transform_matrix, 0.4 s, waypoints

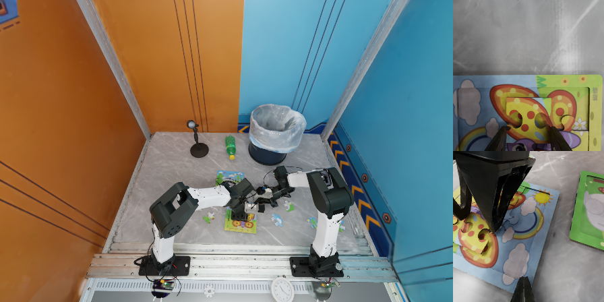R 271 -92 19, -20 80 -57, 97 24 0, 0. L 203 -32 22, -6 -39 -92, -99 11 2, 38. Camera -122 48 897, 64 1 -77, 1 -100 -1
right matrix: -0.137 0.971 -0.197 0.271 0.555 0.240 0.796 -0.092 0.820 0.000 -0.572 0.019; gripper: 0.000
left matrix: -0.095 -0.993 -0.064 0.203 -0.915 0.113 -0.387 -0.032 0.391 0.022 -0.920 0.022; gripper: 0.038

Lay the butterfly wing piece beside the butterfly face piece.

right matrix: -0.130 0.971 -0.202 0.267 0.610 0.239 0.756 -0.099 0.782 -0.025 -0.623 0.006
left matrix: -0.099 -0.994 -0.045 0.207 -0.903 0.109 -0.415 -0.040 0.418 0.000 -0.908 0.029; gripper: 0.035
